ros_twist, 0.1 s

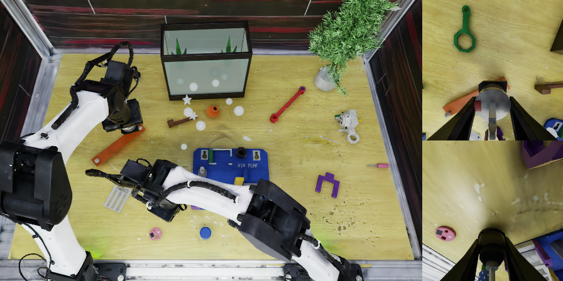R 183 95 30, 0 2 -100, 88 -48 -1, 41. L 420 235 80, 26 7 -96, 29 -96 1, 51. Camera 4 -5 857, 42 -1 -91, 0 -100 1

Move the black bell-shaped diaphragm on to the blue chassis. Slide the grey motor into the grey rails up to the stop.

right_twist: {linear: {x: -0.001, y: 0.002, z: 0.004}, angular: {x: 0.00, y: 0.00, z: 0.00}}
right_gripper: {position: 0.034}
left_twist: {linear: {x: 0.000, y: 0.000, z: 0.000}, angular: {x: 0.00, y: 0.00, z: 0.00}}
left_gripper: {position: 0.040}
